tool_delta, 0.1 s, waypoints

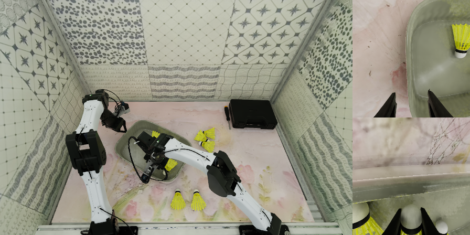R -106 839 398, -19 97 14, -87 -24 43, 25. L -283 774 557, 30 95 11, 84 -21 -50, 42. Camera 878, 0 77 64, 100 0 0

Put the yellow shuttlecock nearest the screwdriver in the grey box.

R509503517499502499490 L500500500500500500501
